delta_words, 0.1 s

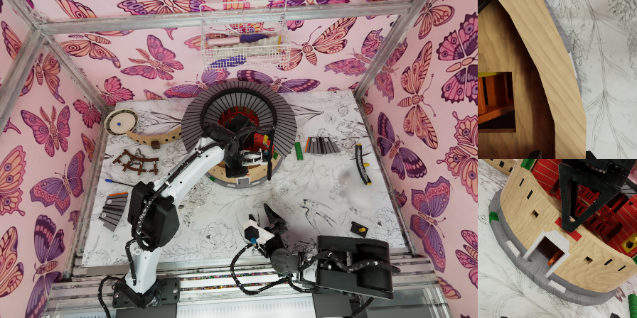R 55 763 183, -37 14 92, 72 -58 38, 61. L 3 755 326, 27 96 2, 9 0 -100, 24. Camera 869, -1 90 44, 100 1 0

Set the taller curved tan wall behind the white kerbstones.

R right 0 tipaway 0 open 1 L left 7 up 9 near 4 tipnear 1 tipleft 1 close 1
